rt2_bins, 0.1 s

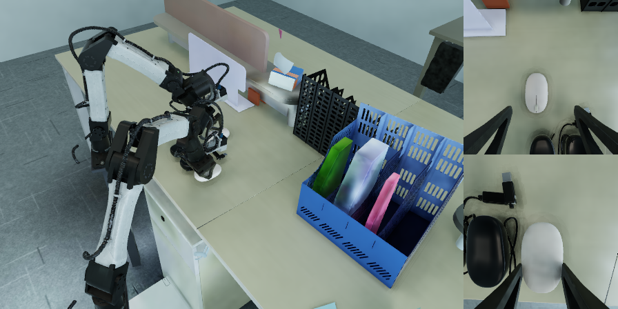R 324 62 50, 26 11 -96, 36 -93 -1, 55. L 410 264 91, 54 11 -83, 29 -96 6, 93. Camera 159 -808 911, 21 71 -67, 96 -29 0

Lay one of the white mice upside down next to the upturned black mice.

0 128 128 126 128 128 128 217 128 128 128 128 127 128 0
